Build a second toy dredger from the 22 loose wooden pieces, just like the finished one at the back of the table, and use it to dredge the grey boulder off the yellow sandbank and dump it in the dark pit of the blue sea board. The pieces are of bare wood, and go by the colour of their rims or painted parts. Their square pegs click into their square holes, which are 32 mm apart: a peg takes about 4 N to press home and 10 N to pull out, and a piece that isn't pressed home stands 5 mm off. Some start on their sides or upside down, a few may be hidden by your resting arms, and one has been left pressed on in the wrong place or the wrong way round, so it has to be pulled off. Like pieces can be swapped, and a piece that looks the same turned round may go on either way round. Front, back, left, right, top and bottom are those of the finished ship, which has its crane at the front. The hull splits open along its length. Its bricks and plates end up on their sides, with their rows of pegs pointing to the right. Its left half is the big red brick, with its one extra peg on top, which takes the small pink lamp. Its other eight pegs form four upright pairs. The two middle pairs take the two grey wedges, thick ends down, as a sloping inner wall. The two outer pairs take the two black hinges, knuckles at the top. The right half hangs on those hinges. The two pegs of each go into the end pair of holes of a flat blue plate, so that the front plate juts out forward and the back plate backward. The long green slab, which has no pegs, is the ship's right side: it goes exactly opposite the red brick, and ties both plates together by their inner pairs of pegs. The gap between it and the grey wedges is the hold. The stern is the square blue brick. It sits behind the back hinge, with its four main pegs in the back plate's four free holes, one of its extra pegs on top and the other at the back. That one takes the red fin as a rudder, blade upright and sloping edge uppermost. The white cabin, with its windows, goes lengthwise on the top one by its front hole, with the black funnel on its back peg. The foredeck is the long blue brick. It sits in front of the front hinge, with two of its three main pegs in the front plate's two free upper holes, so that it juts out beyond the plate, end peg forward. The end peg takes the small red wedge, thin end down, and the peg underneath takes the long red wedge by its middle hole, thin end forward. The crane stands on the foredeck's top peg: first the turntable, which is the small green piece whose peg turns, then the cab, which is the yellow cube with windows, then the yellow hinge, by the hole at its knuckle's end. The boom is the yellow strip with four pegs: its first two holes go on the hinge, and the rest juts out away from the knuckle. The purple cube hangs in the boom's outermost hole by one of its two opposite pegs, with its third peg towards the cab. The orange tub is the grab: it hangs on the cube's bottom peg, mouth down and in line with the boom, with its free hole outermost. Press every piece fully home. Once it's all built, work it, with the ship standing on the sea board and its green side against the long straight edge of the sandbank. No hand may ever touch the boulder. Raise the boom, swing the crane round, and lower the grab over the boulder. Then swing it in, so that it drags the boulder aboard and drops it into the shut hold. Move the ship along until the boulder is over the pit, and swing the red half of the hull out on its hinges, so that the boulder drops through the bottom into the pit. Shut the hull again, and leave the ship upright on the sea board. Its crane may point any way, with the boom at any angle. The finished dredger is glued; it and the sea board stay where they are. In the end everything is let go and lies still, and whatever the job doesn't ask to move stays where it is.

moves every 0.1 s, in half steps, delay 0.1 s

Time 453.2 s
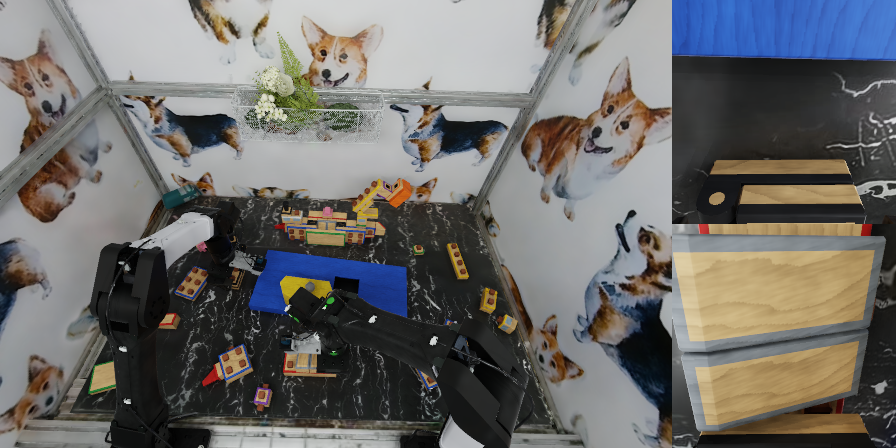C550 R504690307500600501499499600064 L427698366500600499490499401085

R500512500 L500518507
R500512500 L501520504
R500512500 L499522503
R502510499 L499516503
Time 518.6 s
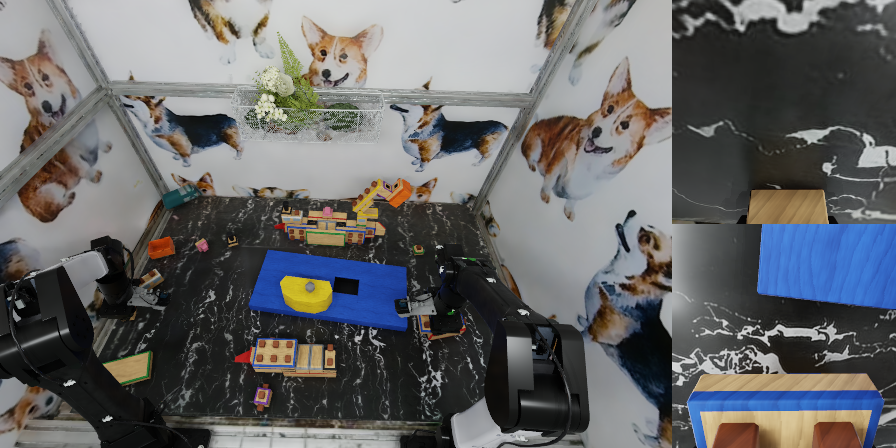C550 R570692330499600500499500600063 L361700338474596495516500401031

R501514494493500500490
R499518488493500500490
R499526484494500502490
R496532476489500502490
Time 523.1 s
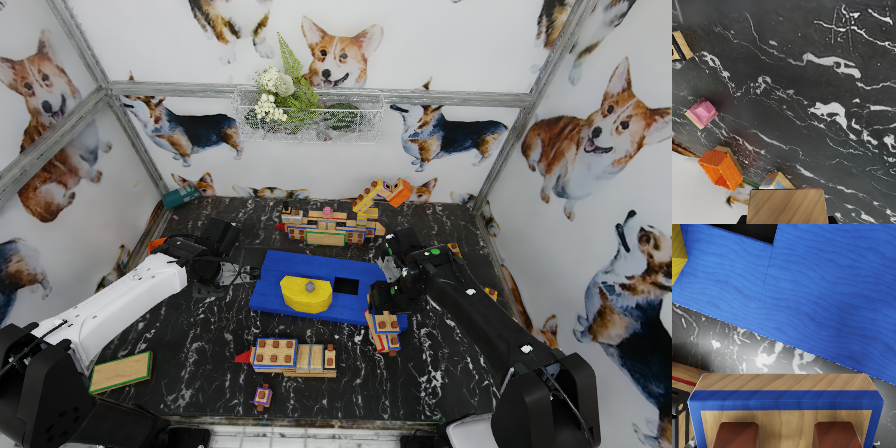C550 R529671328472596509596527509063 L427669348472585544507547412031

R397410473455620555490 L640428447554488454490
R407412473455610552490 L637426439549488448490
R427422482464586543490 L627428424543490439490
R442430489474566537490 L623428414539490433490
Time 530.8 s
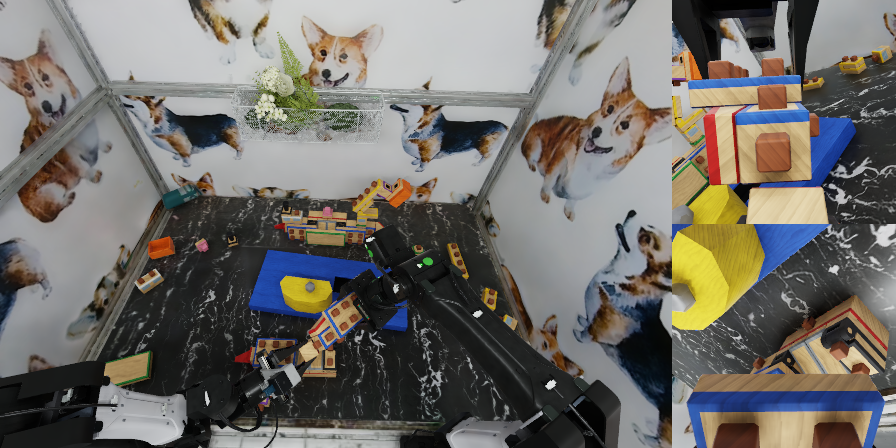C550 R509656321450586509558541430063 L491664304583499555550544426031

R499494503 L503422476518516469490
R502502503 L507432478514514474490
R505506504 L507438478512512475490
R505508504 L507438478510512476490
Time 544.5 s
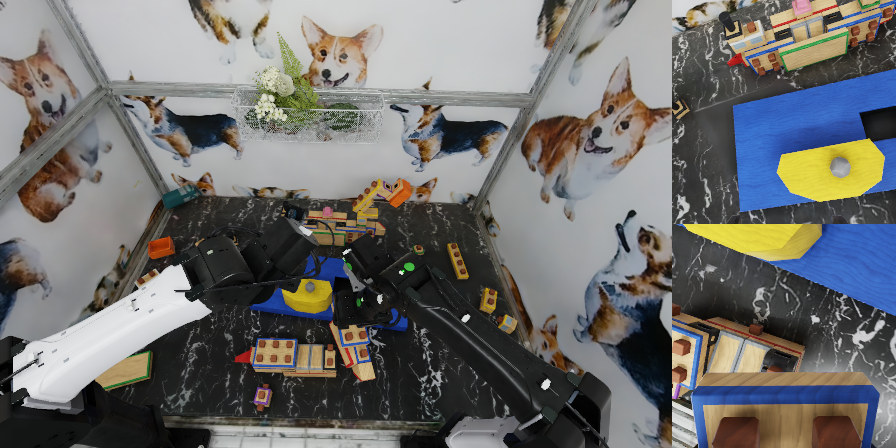C550 R510659316469594512590525534063 L477634342505570571595519475039

R495552450519354468490 L456566636488470482500
R499562448515354466490 L455568634489470481500
R502568446508364466490 L449576628490472482500
R504566445503372469490 L444580625490474482500
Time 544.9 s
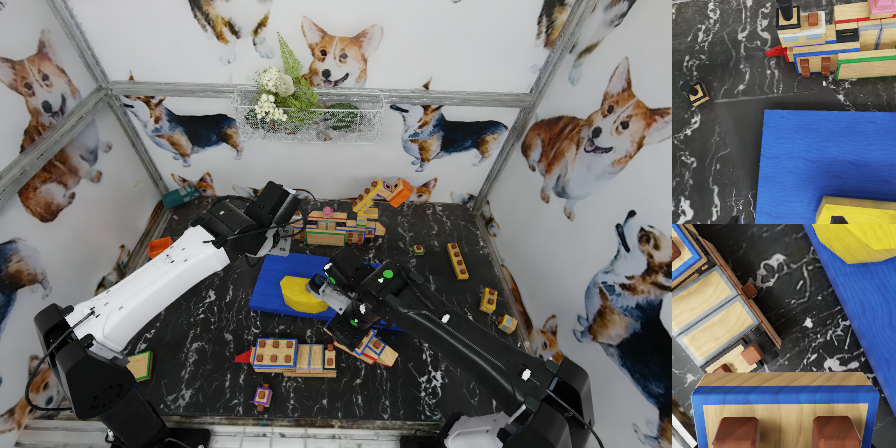C550 R510666313480598510550501587063 L465644363493576564599514495039

R500558454497404478490 L434588617492474481500
R498552461493430486490 L428590611493474483500
R495538467490458492490 L420592603495476482500
R496526469488474496490 L416594598495476482500
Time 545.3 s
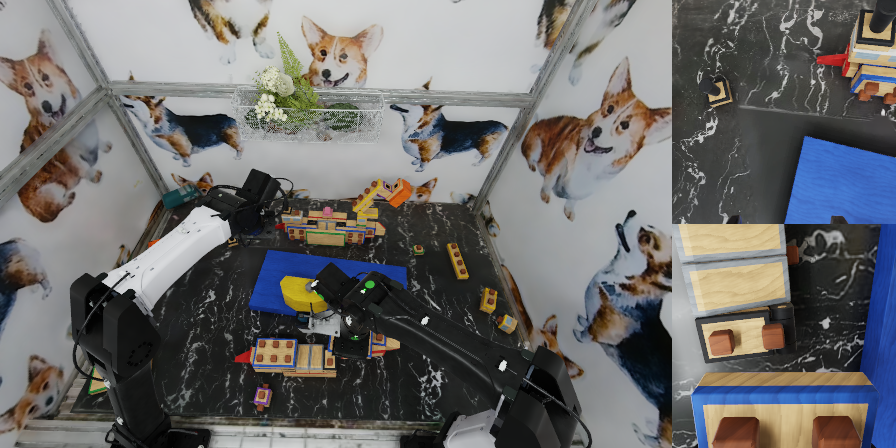C550 R511673311490599508506493600063 L450658379485581556599510513039

R496516469486486500490 L409594590495476482500
R496514466484490501490 L403598585496476483500
R498514465483494500490 L411590572499478484500
R498514465483494500490 L419580562500482483500
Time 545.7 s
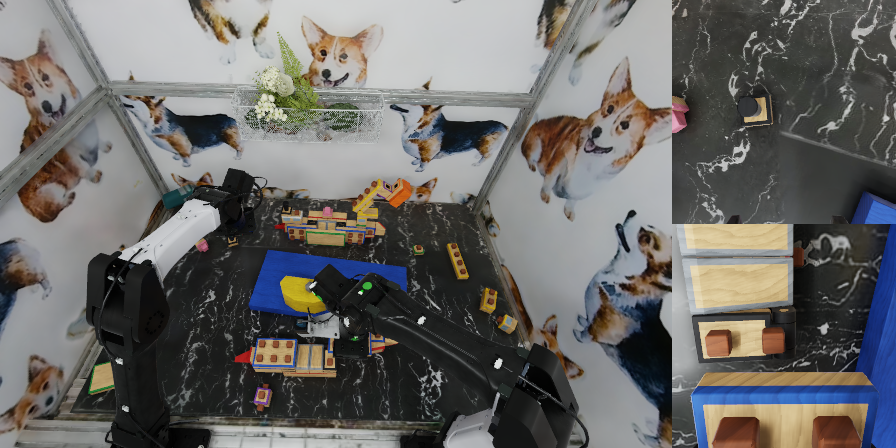C550 R510674312490599509500491600063 L432673390480586547596506529039

R498514465484496501490 L444560550503488486500
R500510471486498500490 L465546541504492488500
R501506480490498500490 L488528532506498491500
R499500491 L502518525506502491500
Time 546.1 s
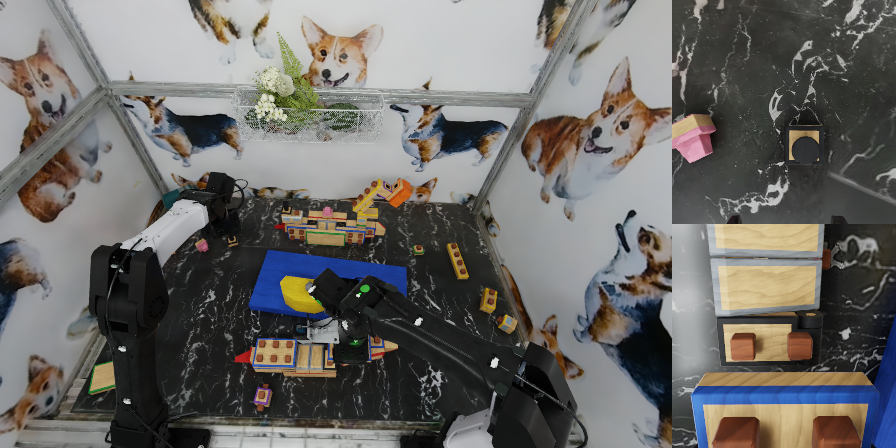C550 R510676308490599503498497600063 L420681395479588543592504538039

R499500496 L510512522507504493500
L509514520506502494500
L508514519504502495500
R499496503 L507514517504502495500
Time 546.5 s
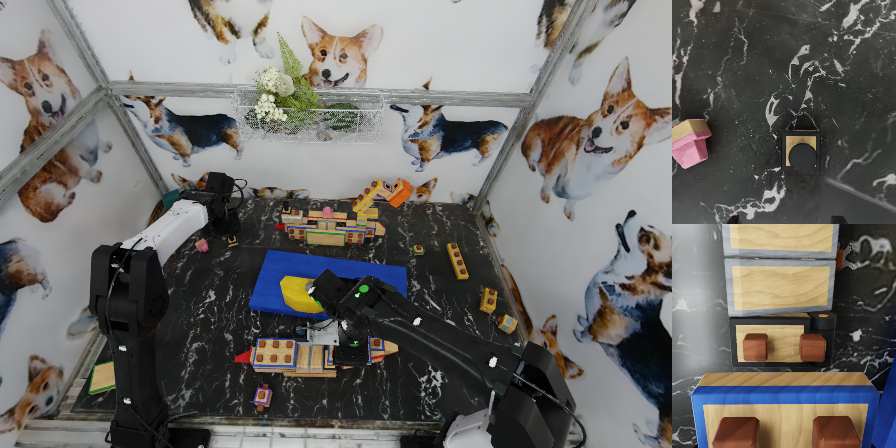C550 R510676307490600501497499600063 L421681396480588544592502538039

R499496503 L506512516
R499496503 L502510511
R498498504 L501506504
R498496504
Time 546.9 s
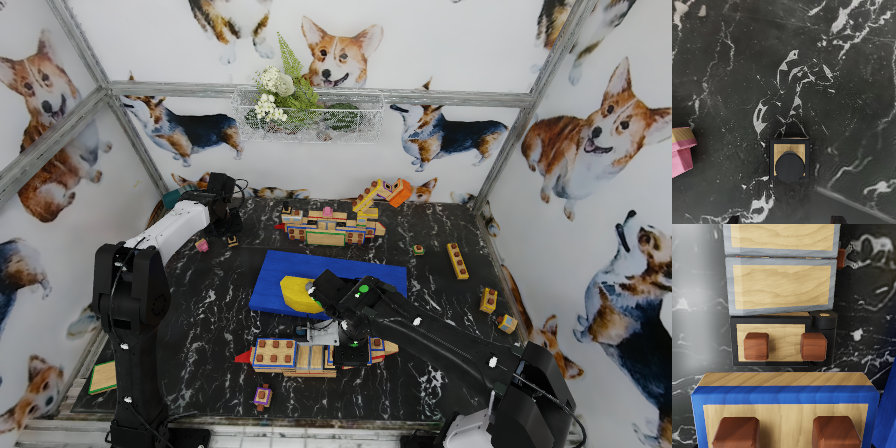C550 R510676307490600501497499600063 L422683398482587546593500537039

R498496504
R498498504 L496502498
R498498504 L496502498
R498498504 L498502497
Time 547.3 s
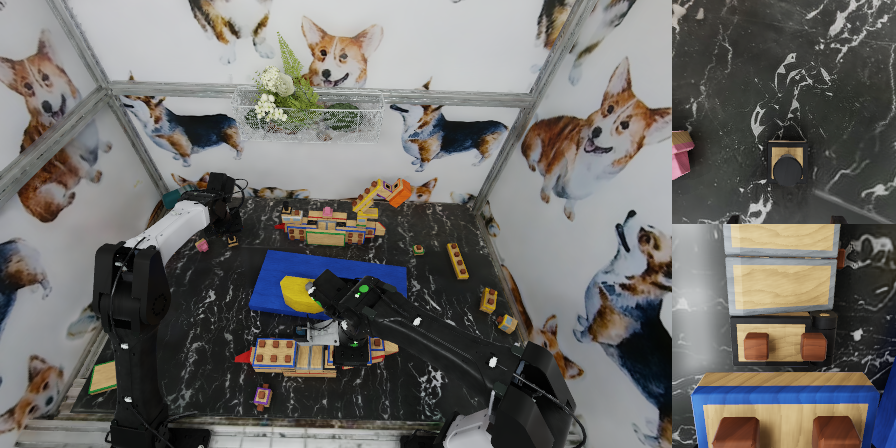C550 R510676307490600501497499600063 L422683398482587546593499537039

R498498504
hold
hold
hold
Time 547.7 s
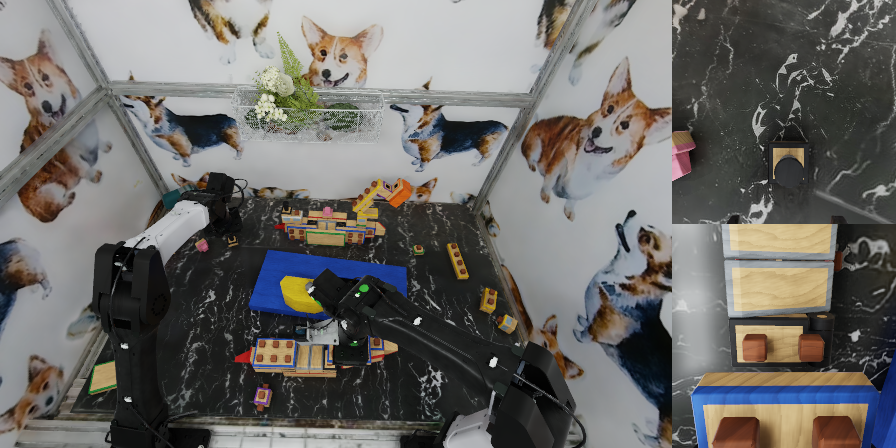C550 R510676307490600501497498600063 L422683398482587546593499538039

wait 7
R499506498 L499520506
R499512498 L496538512498502501500
R501512497 L496538512
R499522498 L496540515
R499528498 L495532518
R501534497 L496526522
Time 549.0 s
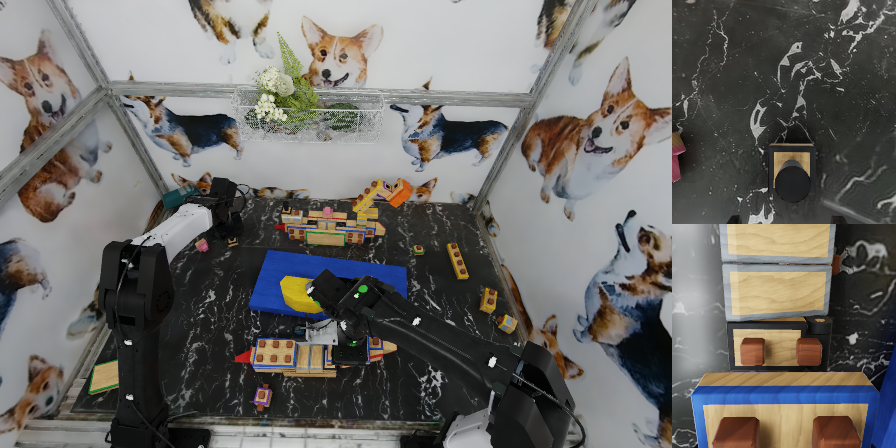C550 R509676308490599502497498600063 L421689399482588544593501537039

R501532497 L497524521
R498528497 L497522517
R496526498 L497520517
R496526498 L498518516
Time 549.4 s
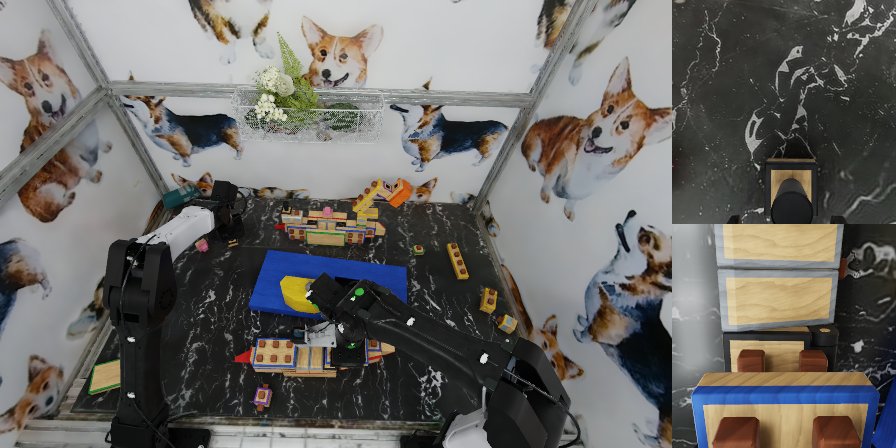C550 R509679308490599502496498600063 L421693401482588544593501537039

R498528497 L498520516
R499522496 L499514513
R502520496 L500508510
R505520497 L498504508
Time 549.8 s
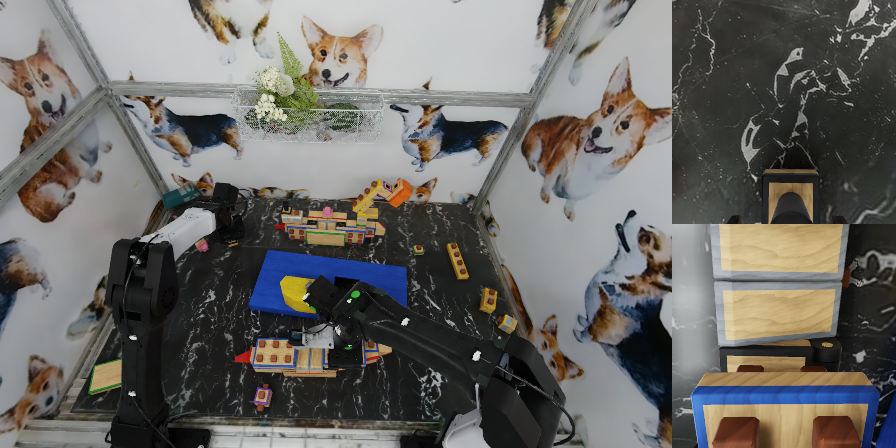C550 R508681308490600502495498600063 L420695402482588544593501537039

R505518497 L500502507
R504518495 L500502507
R504514495 L500502507
R504514495 L500502507
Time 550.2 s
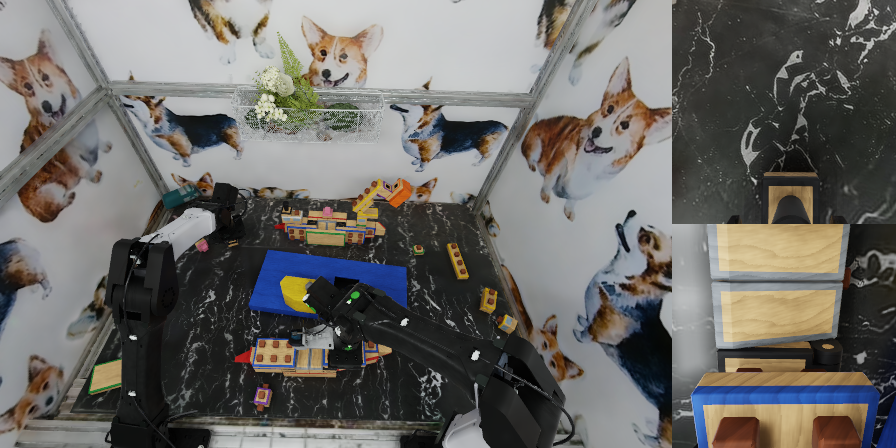C550 R507682308490599502496498600063 L420695402482587545593500537039

R504514495 L501504504
R504514495
R504510495
R503506498
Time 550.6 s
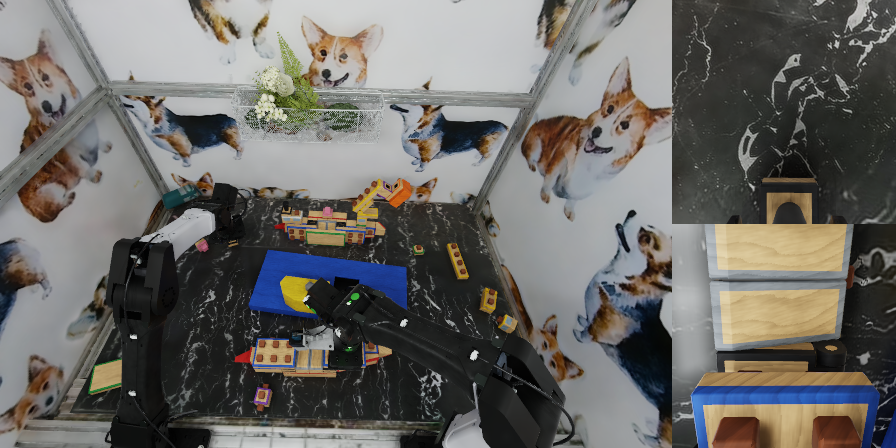C550 R508683307490600502496498600063 L420696403482587545593500537039

hold
hold
hold
hold
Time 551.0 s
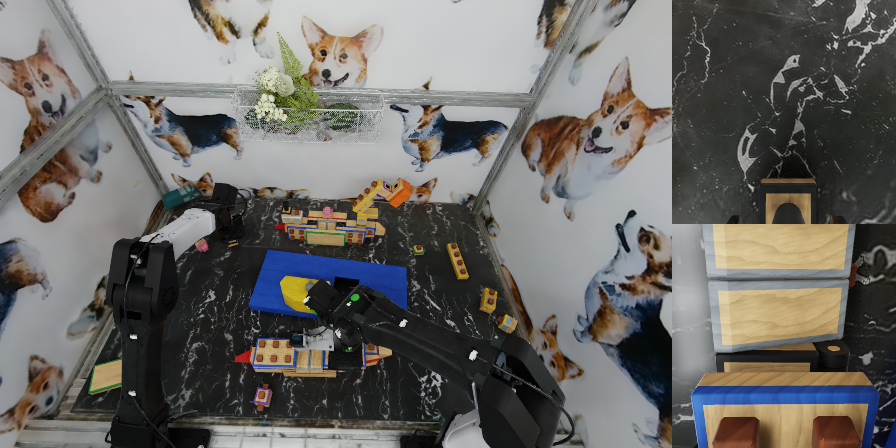C550 R508683307491600502497498600063 L420695403482587546593500537039

R502508499496500498490 L500498500500500500461
R503516498495500496490 L500498500500500500461
R503518498494502494490 L500500500500500500482
R505520497494500494490 L500498500500500500482
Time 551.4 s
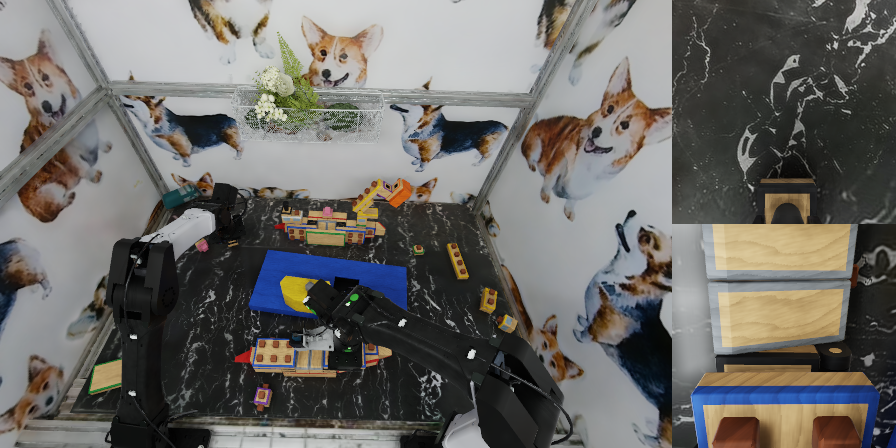C550 R508684307491600501497499600063 L420695403482587546593500537018

R510522493 L500498500500500500482
R514524493499502498490
R524534486494502492490
R536542478492500484490
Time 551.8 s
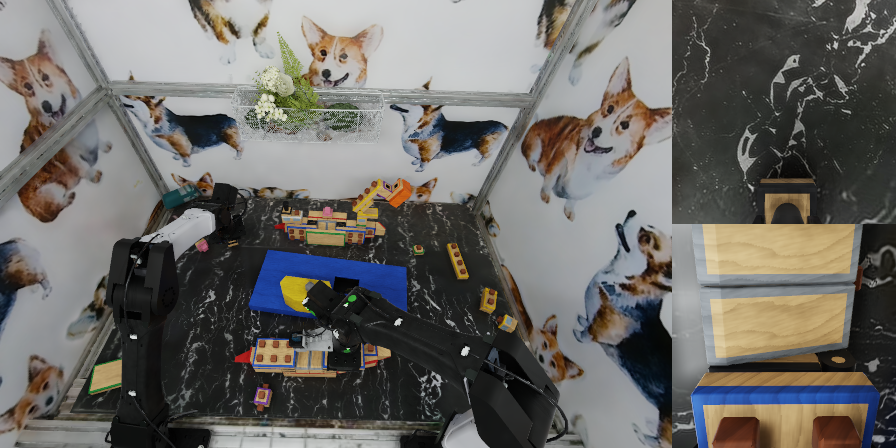C550 R508686307491600501498499600063 L420695403482587546593500537018

R549548472485500474490
R564560462482500466490
R565558464480500467490
R562558463480500467490
R560556464482500469490
R560556464482500469490
R560556464482500469490
R559554465482500469490
R559554465482500469490
R560556464482500469490
R560556464482500469490
R529526483491500487490 L497466499
R497494502502500503490 L495434496
R500498500500500500523 L456416481502490499490
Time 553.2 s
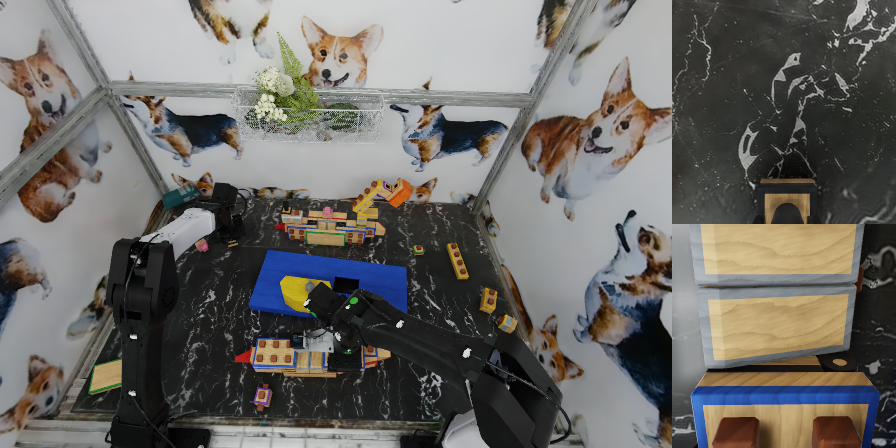C550 R508687307490599501498498600063 L420695402482588545593500537018

R503500501500500500523 L419410466503482501490
R506468498499500498521 L379416439503472501490
R509434499 L361422423504466499490
R489398495505480497500 L361438405504464499490
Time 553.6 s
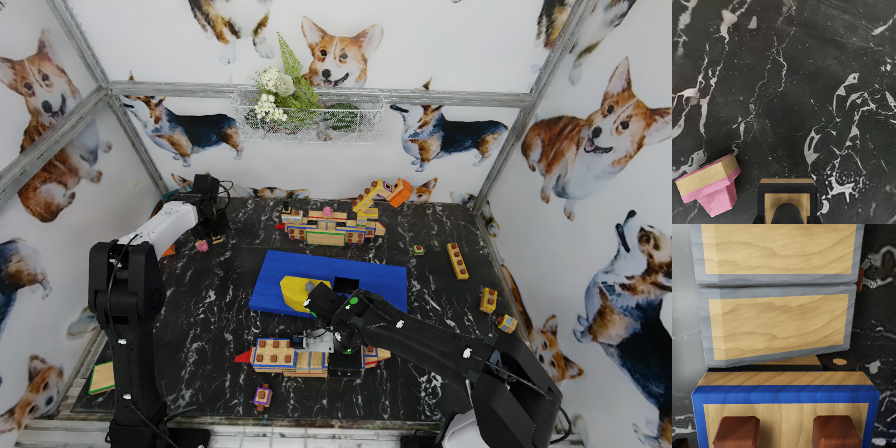C550 R508686307491600501498499600085 L407686398479588542589500545018

R471376493512460497500 L370452400504462499490
R441384477520424491500 L383464395506464501490
R421406462528398484500 L390468398508464502490
R409440448531380474500 L405476402509466503490
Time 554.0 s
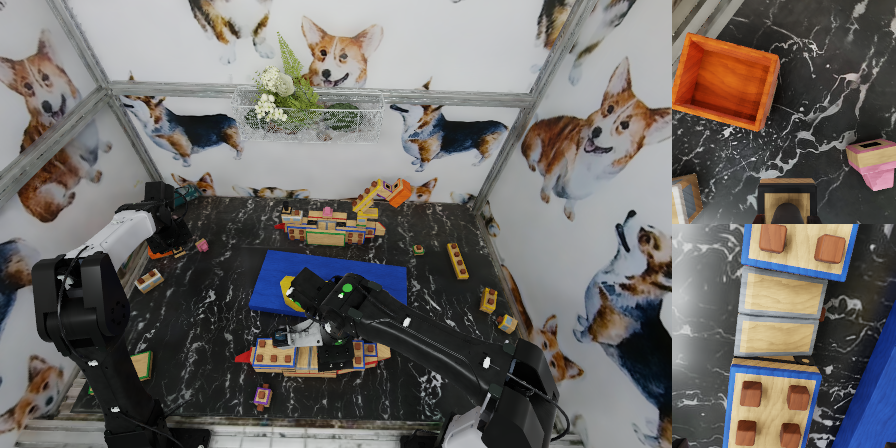C550 R498667307487599507476490597085 L385682381472590534579501561018

R406462443533374470500 L414480411512466504490
R401490439535374469466 L445494443512476504490
R394510436536376468466 L467506472512484507490
R407560447530396465482 L486500497512492507490
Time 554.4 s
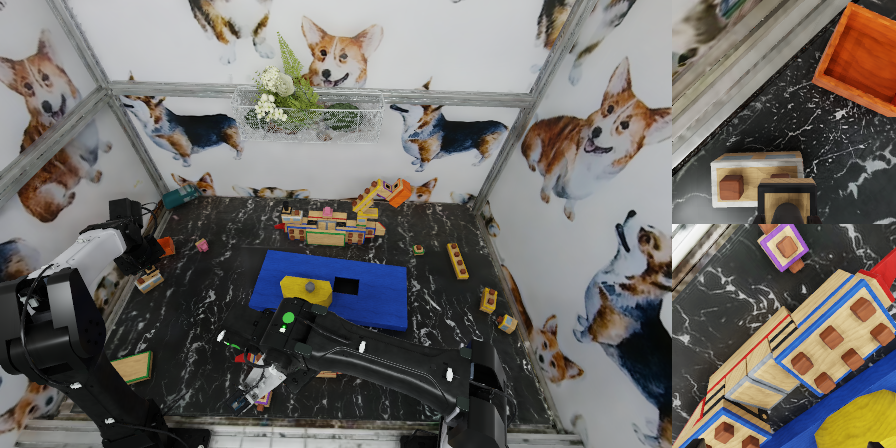C550 R479662296490598516422482561062 L373683366467590529568501573018

R418598461523416465500 L493490504512496507490
R444616482516442470500 L498486504509496503490
R454612492513456477500 L498486501508496504490
R467582498510470486500 L500486500507498503490
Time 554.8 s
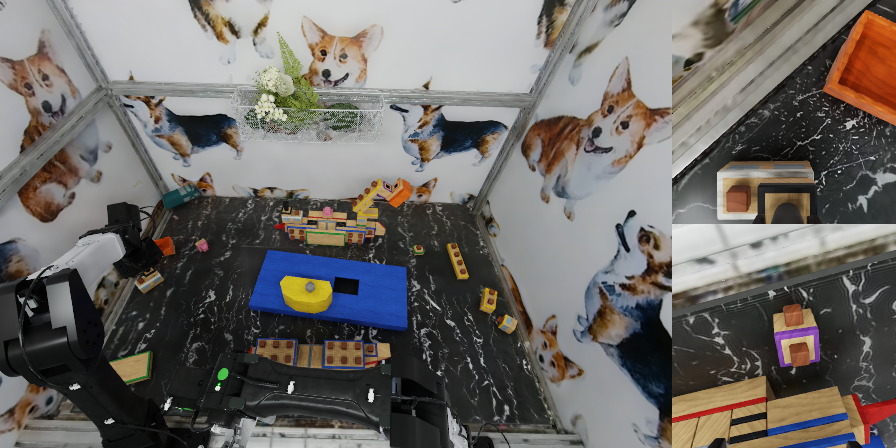C550 R466679287500598521403495522052 L371685366466589531567500574018

R478562496508476490500 L500486500507498503490
R489536498506484494500 L499486498505498504490
R497518502505490497500 L500486500
R501508504504494495500 L498488501
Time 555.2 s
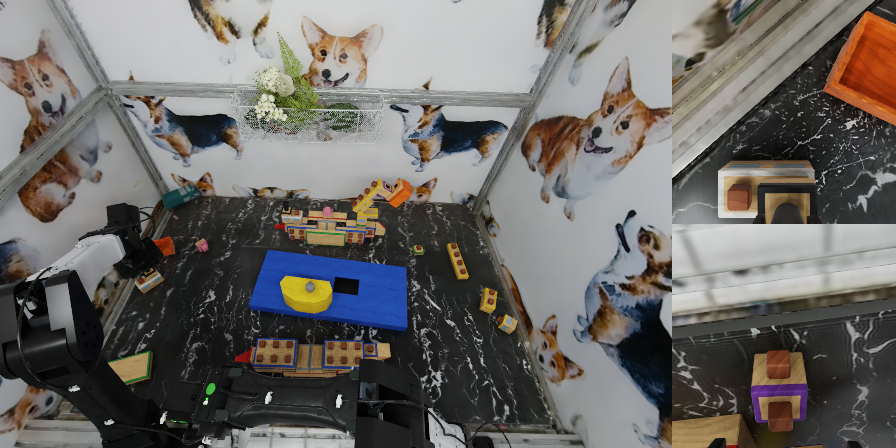C550 R462688286501597523401498513052 L371684366465588532567500574018

R505506504504494495500 L499494503
R505504504504494495500
R504504502503494493500
R506504501501496494500
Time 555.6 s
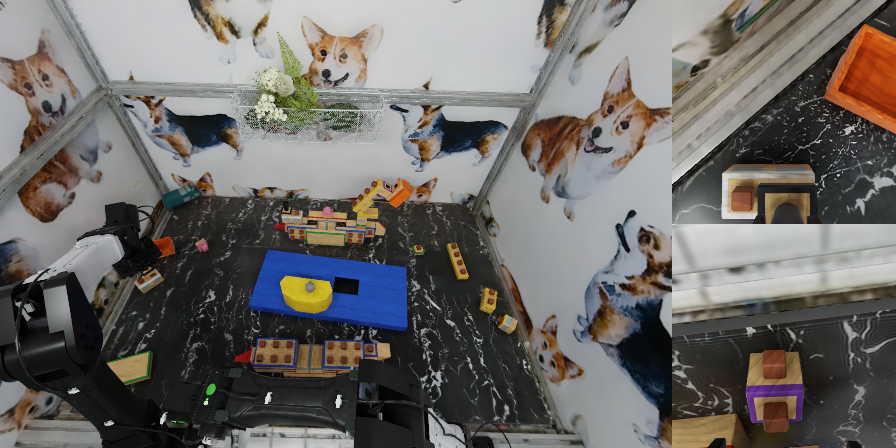C550 R462688287501597524401498512052 L371683366464587533566499575018

R504504499
R504500499
hold
hold
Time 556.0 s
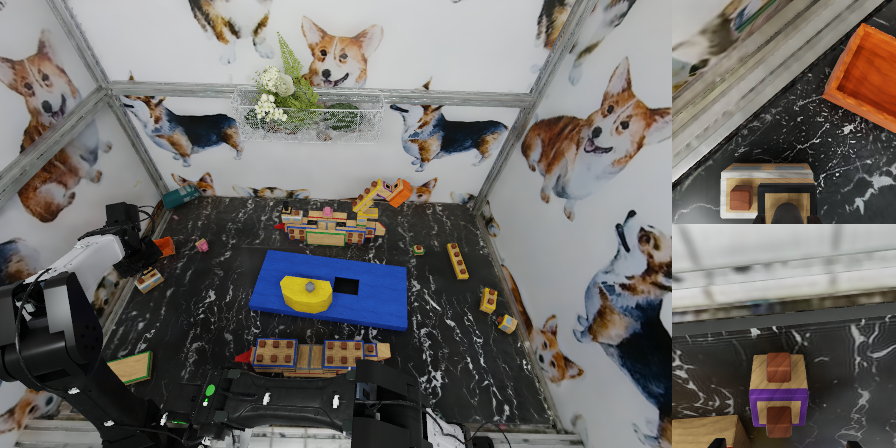C550 R462689287502597525401500510052 L371683366464587533566499575018

hold
hold
hold
hold
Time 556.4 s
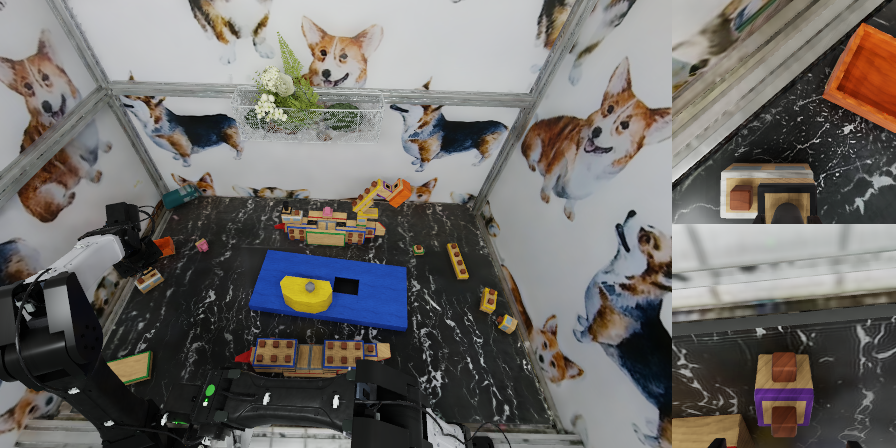C550 R463689287503597525401501510052 L371683366464587533567499575018

hold
R498518504 L502504499
R499534506 L503508501
R500536507 L503508501
R503546508 L501506502
R502544511 L498506501
R502542511 L498508501
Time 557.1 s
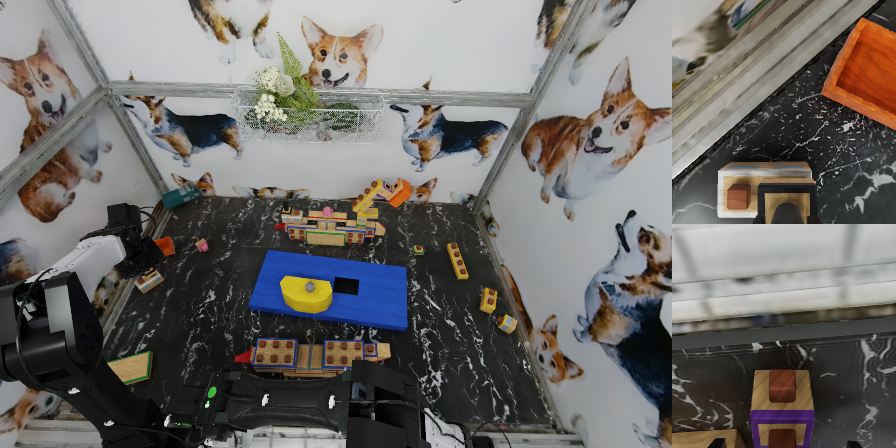C550 R463693287503597525400501510052 L372684366464587533567500574018

R502538511 L500508500
R500530510 L500506500
R501528512 L500506500
R503528512 L498504501
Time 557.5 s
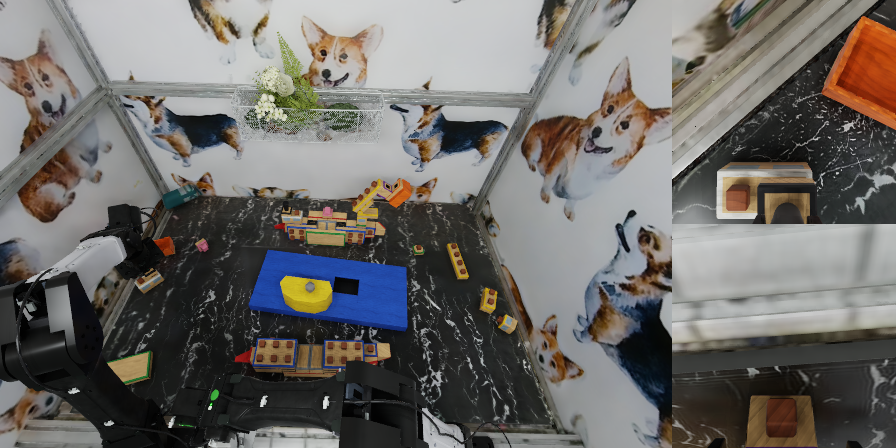C550 R462696287502597525400500509052 L372684366464587533567499574018

R506530513 L498504501
R508532512 L498504501
R507526510 L500504500
R507520510 L500504500
